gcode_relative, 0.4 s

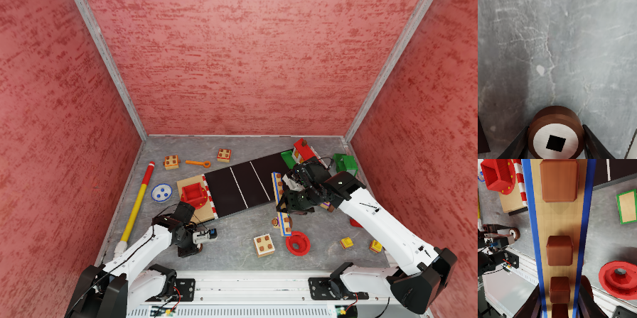R 207 -101 212, 11 49 -86, 14 -87 -48, 31. L 144 216 19, 6 -25 -97, -98 -21 0, 51. Camera -119 58 886, 63 -1 -78, -1 -100 1

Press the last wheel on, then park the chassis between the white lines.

T1 G91 G1 X-1.9 Y-19.5 Z-13.7 A-2.5 B0.5 C2.1 S0.0
T2 G91 G1 X-1.9 Y-1.3 Z22.9 A-0.6 B-0.6 C0.9 S10.0
